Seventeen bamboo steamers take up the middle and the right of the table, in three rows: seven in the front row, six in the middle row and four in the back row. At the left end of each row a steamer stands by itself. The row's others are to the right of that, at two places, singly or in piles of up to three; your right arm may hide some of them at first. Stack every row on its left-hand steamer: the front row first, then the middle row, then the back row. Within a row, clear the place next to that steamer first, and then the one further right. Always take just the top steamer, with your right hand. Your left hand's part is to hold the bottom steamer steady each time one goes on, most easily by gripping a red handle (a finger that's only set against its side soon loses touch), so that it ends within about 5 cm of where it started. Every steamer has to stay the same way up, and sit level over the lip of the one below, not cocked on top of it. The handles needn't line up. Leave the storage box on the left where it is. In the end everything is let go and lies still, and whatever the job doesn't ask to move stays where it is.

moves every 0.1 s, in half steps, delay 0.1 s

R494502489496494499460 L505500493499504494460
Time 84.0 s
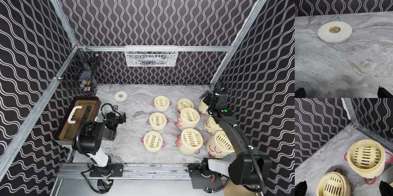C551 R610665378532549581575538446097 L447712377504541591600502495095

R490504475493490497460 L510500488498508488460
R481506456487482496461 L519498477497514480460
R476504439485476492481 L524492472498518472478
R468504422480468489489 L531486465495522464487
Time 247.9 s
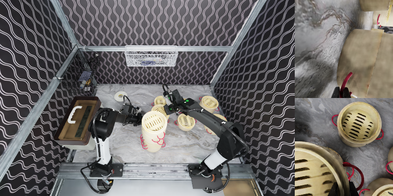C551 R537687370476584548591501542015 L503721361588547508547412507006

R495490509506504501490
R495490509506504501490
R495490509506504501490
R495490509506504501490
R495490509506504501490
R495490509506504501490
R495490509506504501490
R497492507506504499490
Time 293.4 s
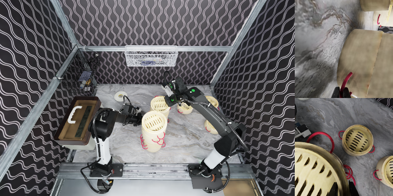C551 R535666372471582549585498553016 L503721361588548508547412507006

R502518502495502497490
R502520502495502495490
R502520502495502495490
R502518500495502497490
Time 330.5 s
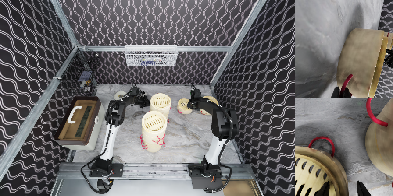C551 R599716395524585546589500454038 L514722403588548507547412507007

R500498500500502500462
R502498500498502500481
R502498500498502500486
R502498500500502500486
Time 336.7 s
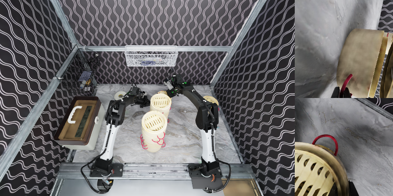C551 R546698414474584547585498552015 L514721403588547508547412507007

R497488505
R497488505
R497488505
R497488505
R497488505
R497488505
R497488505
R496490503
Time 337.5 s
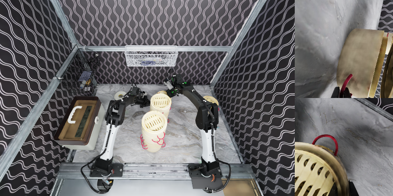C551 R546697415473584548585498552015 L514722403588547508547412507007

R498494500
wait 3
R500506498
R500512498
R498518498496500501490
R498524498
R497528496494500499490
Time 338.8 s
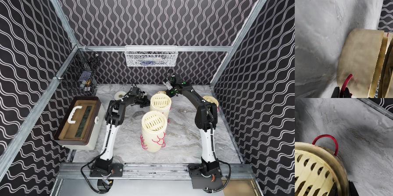C551 R545700415473585546585499553015 L514722403588547508547412507007

R500518500496502499490
R500520500
R502522500
R502520498
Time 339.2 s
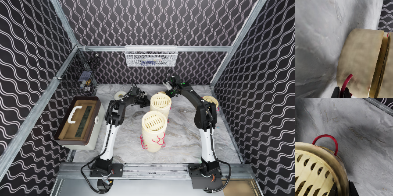C551 R545702415473585545585499553015 L514722403588547508547412507007

R502520500
R502520498
R502520498
R503522495
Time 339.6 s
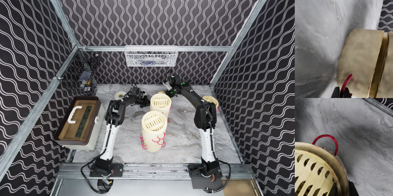C551 R545702415473585546585499553015 L514722403588547508547412507007

R503522495493502497490
R503522495493502497490
R503520495493502497490
R505516493
R505510493
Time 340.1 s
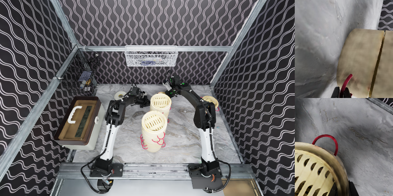C551 R544703415473585545585499553015 L514722403588547508547412507007

R505508493
R505508493
R505508493
R505508493
R505508495
R506506497
R504506497
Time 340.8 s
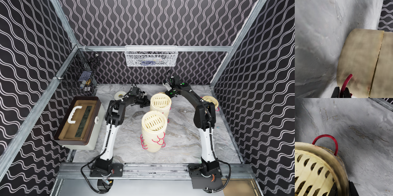C551 R544704415473586544585500553015 L514722403588547508547412507007

R504506497
R504504499
R504504499
R504504499
R504504499
R504504499
R504504499
R504504499
R504504499
R504504499
R504504499500500498526
R504504499500500498526
R504504499500500498521
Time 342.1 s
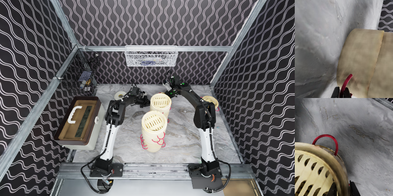C551 R544704415473586544585500553037 L514722403588547508547412507007

R504504499
R504504499
R504504499
R504484499502500500500
R504466499
R502434500506500501500
R502402502510500502500
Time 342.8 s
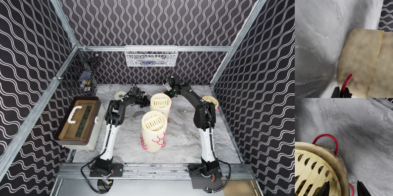C551 R545702415473586544585500553038 L514722403588547508547412507007

R521382495510506502500
R540368486509512503500
R569388475506518501500
R590406470507524503500
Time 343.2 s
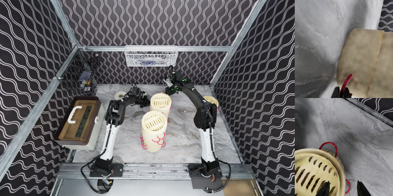C551 R546689415473584547586499551038 L514722403588547508547412507007

R607428469504526501500
R609454471504528501500
R601468474504526501500
R595476473504524501500
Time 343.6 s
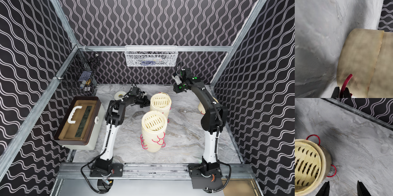C551 R563683410480584550592498539038 L514722403588547508547412507007

R594466481509524503500
R595460485512524502500
R597458485512524502500
R595462483512524502500
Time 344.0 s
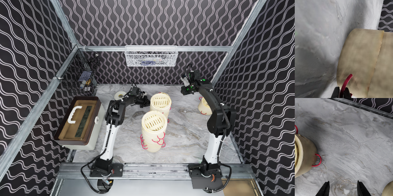C551 R577683407486585552596499528038 L514722403588547508547412507007

R595464483512524502500
R594468481512524502500
R594468481512524500500
R594470481512524500500
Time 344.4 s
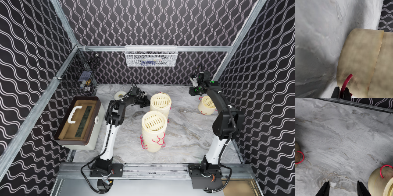C551 R592682404492584554599499515038 L514722403588547508547412507007

R592470482512522500500
R592472480512522500500
R594472479512522500500
R592472478512522500500
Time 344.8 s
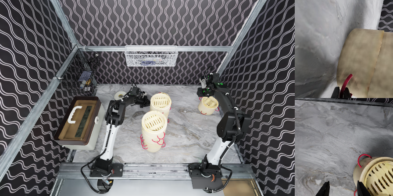C551 R607683401499583555600499503038 L514722403588547508547412507007

R590472480512522500500
R588474478512522500500
R588476478512522500500
R588480478510520500500
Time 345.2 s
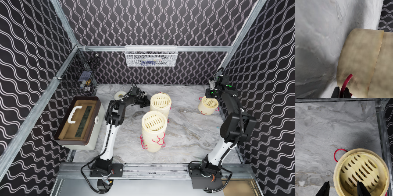C551 R622683398507583556600499490038 L514722403588547508547412507007

R588480478512520500500
R588480480512520500500
R576496484510518500500
R561506489508514501500
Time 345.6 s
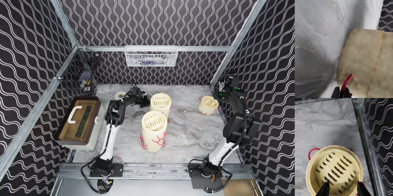C551 R637683394514581556598498478038 L514722403588547508547412507007

R545516493506512501500
R530514497505508503500
R518522501503504504500
R511528504
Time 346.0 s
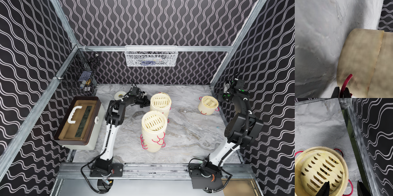C551 R643684393517581557596498473038 L514722403588547508547412507007

R507534503
R504536501499502504500
R507530503
R507522503
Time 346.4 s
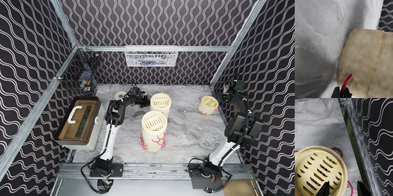C551 R643688393517581556596499473038 L514722403588547508547412507007

R505524503
R504526501501500504500
R504526501
R504520501
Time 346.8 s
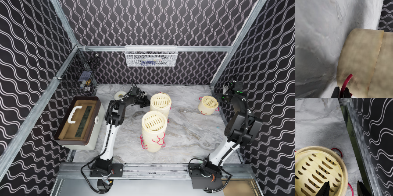C551 R643690394517582555596499473038 L514722403588547508547412507007

R504516501
R504512501
R504510499
R504510499
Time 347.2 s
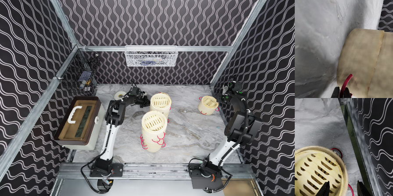C551 R643691394517582555596499473038 L514722403588547508547412507007

R504510499
R504510499
R504512499
R504510499
R502510498
R500510498
R500510500
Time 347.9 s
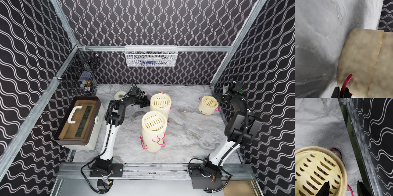C551 R644691394516582556596499473038 L514722403588548508547412507007

R500506500
R500506500
R500506500
R500506500
R502506500
R500506500
R502506500
R502506500
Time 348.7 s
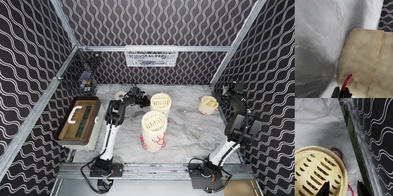C551 R644692394516581556596500473038 L514722403588548508547412507007

R502506500
R502506500
R502506500
R500504498
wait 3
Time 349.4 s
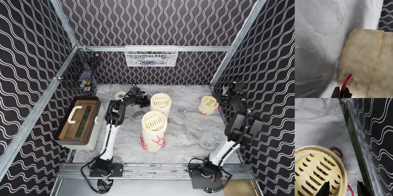C551 R644692394515582556596500473038 L514722403588548508547412507007

hold
R503516504
R505532507
R505532507
R505534507
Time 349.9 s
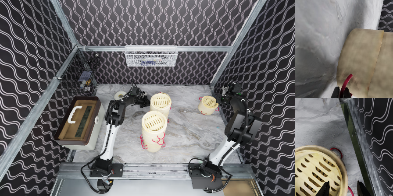C551 R644696394515582555596501473038 L514722403588548508547412507007

R505526509
R505520509
R504518510
R503518508
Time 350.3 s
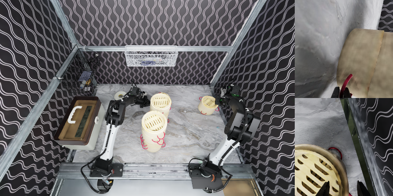C551 R644700395515582555596501473038 L514722403588548508547412507007

R503516508
R503512506
R501512506
R501514506
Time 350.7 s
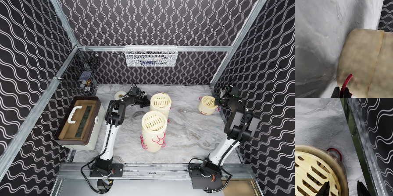C551 R645702395515582556596500473038 L514722403588548508547412507007

R501512506
R501512504
R500506502
hold
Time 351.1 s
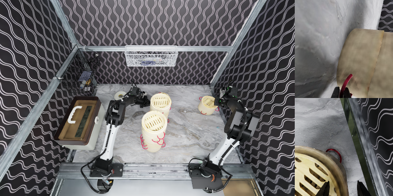C551 R645704396515581556596500473038 L514722403588548508547412507007

hold
hold
hold
R500502500498500500462
R498502500498500500462
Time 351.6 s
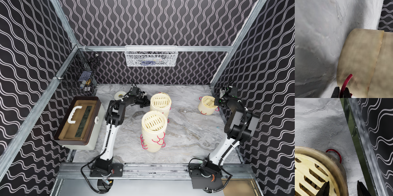C551 R645704396515581556596501473019 L514722403588547508547412507007

R500502500498502500481
R500502500498502500485
R500502500498502500485
R500502500498500500485
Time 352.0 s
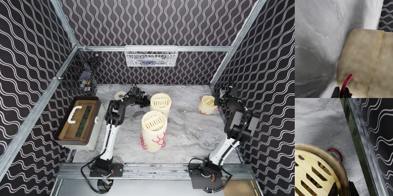C551 R645704396515581556596501473015 L514722403588547508547412507007

R500490500
R500476502500500498490
R500450502504500497490
R501424504505500495490
R481396509509496495490
R462370516513490492490
R438374516513484492490
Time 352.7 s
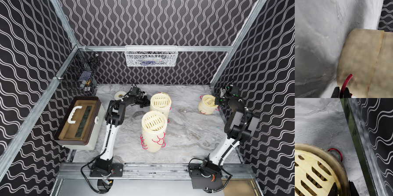C551 R644700396514582555596501473015 L514722403588547508547412507007

R416380517513480492490
R407396514511480494490
R409410512509480495490
R413416511509482495490
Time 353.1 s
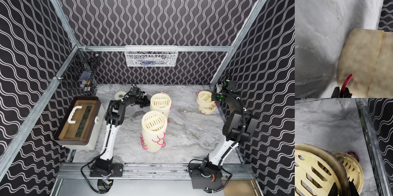C551 R630691400509581558599501484015 L514722403588547508547412507007

R415416511511484494490
R413412511513484494490
R413408511513484494490
R415408513515484494490
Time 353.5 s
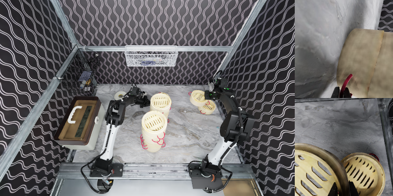C551 R615688402502581558600501495015 L514722403588547508547412507007

R417410511516486496490
R416414509514486496490
R416414509514486496490
R417414511516486496490
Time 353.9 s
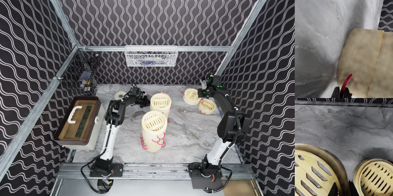C551 R601684404496581559600501505015 L514722403588547508547412507007

R415420511514486496490
R416426509512486496490
R417430511512486498490
R417442513510486498490
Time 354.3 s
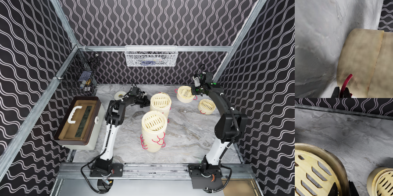C551 R587676406491578562599500515015 L514722403588547508547412507007

R417456513506486497490
R415464513504486497490
R413466511504486497490
R417464511504486497490
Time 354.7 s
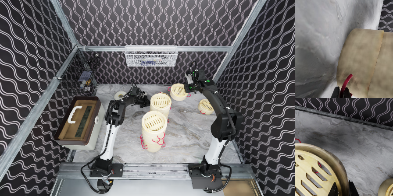C551 R572674408485577562597499525015 L514722403588547508547412507007

R415464511506486499490
R415466513506486499490
R415470511506486499490
R419488513504486497490
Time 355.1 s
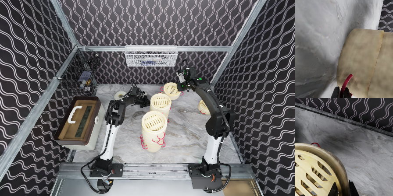C551 R558672411479577561594499534015 L514722403588547508547412507007

R423502512504488497490
R445506509502490498490
R467516509
R487512510504500497490
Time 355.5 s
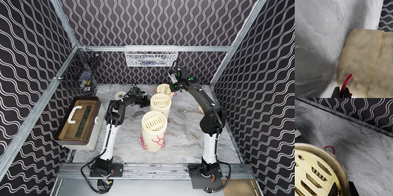C551 R548678412475579557591500541015 L514722403588547508547412507007

R494510511
R496504511
R496508511504500499490
R494504513
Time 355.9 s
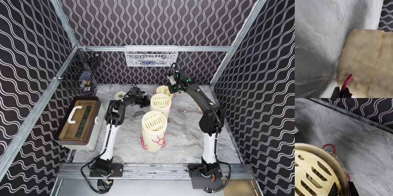C551 R548682412476580556591500540015 L514722403588547508547412507007

R494502511
R496502511
R495502509504500499490
R496498511
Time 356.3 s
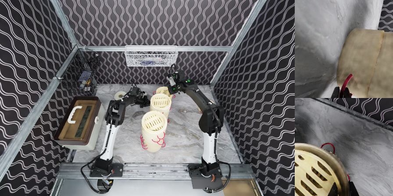C551 R547685412476580555591500540015 L514722403588547508547412507007

R496496511
R496496511506500499490
R495494509506500499490
R495494509
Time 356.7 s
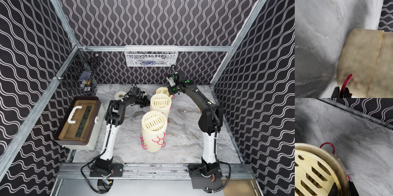C551 R547686412476580555591500540015 L514722403588547508547412507007

R495496509
R495494507
R497492507
R497490507
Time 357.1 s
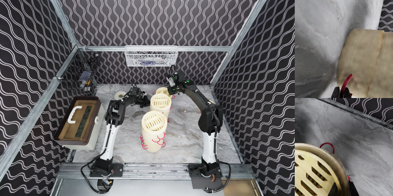C551 R547687413476581554591500540015 L514722403588547508547412507007

R497488507
R497488507506500499490
R497488507
R495486507
R497486507
R497488507
R497488507
R497488507
R497486507
R497486507
R497486507
R497488507
R497488507
R497488507
R497488507
R497488507
R497488505
R497488505
R497488505
R497488505
R497488505
R495488505
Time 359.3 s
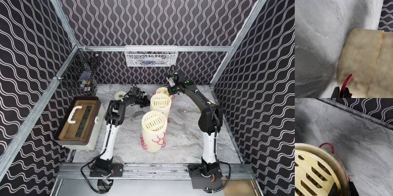C551 R547687413477580555592499540015 L514722403588547508547412507007

R495490505
R494490503
R496490503
R498490502
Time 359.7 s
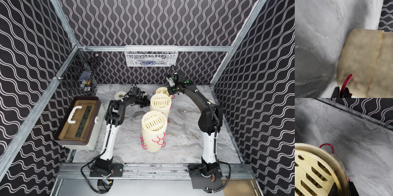C551 R547687413477580556592499540015 L514722403588547508547412507007

R498490502
R496494503
R494498501
R494502501500500500490
R494506499
R494510499
R494514499496500499490
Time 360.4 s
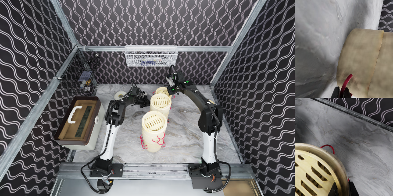C551 R546687413477580556591498540015 L514722403588547508547412507007

R494518499
R496518499
R498512498
R500510498496500501490
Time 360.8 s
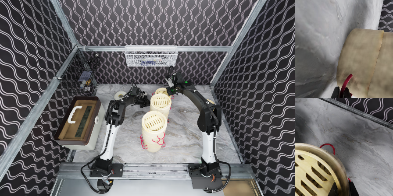C551 R546689413477581555591498541015 L514722403588547508547412507007

R498514498
R500518498
R500518498494500499490
R500518498
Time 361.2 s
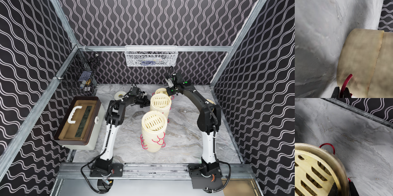C551 R546690414477581554591498541015 L514722403588547508547412507007

R500516498
R500508498
R500504498
R500504498
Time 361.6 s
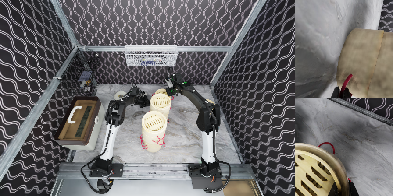C551 R546692414478582553591499541015 L514722403588548508547412507007

R500504498
R500504498
R500504498
R500504498
R500504498
R499502496
R501502496
R501502494
